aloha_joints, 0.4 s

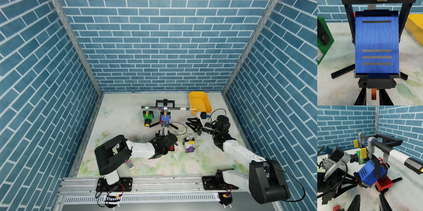R joints 7 67 27 30 -57 -9, 292 -131 210, 44 89 -11, 90 -45 0, 27. L joints -62 99 46 15 -50 -33, 300 10 102, 91 -10 -40, -9 -100 4, 20. Camera -127 61 877, 64 -2 -77, -2 -100 1
[-1.081, 1.734, 0.804, 0.270, -0.869, -0.578, 0.22, 0.115, 1.175, 0.471, 0.529, -0.986, -0.160, 0.29]

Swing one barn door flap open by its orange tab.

[-1.081, 1.734, 0.804, 0.272, -0.868, -0.578, 0.13, 0.115, 1.175, 0.471, 0.529, -0.986, -0.160, 0.29]
